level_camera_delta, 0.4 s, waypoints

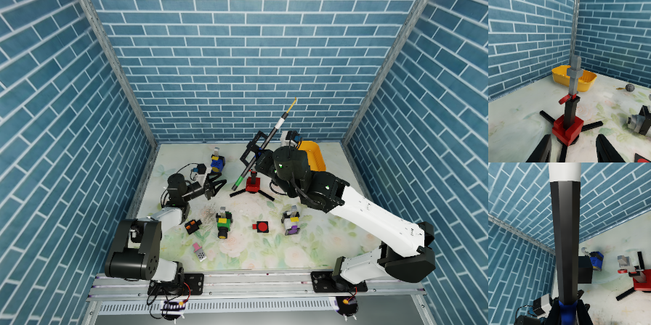R 54 471 424, -41 30 86, 73 68 11, 14. L -88 676 471, 85 5 52, 53 -11 -84, 42. Camera 877, 1 77 64, 100 -1 0

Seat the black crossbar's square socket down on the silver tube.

R507493510504531536486 L515496509515502499501
